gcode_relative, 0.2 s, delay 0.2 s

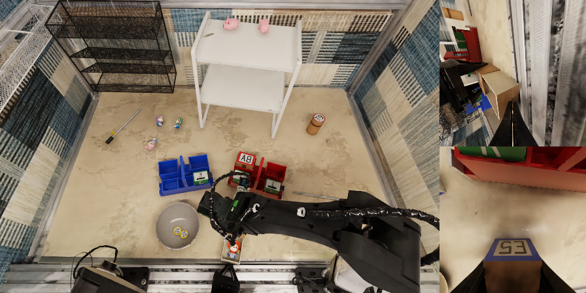R 171 -49 25, 25 -6 -97, -22 -98 0, 57. L 30 -19 27, 76 -18 -63, -62 12 -78, 0. Camera -2 0 744, 52 1 -86, 0 -100 -1

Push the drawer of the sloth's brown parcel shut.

T1 G91 G1 X0.0 Y0.0 Z0.0 A0.0 B0.0 C0.0 S48.0
T2 G91 G1 X15.9 Y-2.7 Z-0.2
